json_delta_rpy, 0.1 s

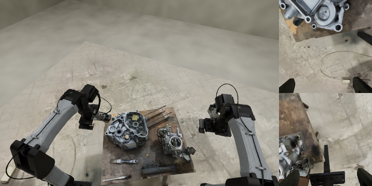R 269 -362 221, 12 -2 -99, -9 -100 1, 91. L 302 252 196, 10 -2 -99, -99 6 -10, 90. Camera -48 -13 893, 63 2 -78, 6 -100 2

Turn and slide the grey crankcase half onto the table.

{"right": {"grip": 0.99}, "left": {"position": {"x": -0.2, "y": 8.3, "z": -1.7}, "rotation": {"roll": -0.2, "pitch": -0.3, "yaw": 2.3}, "grip": 1.00}}
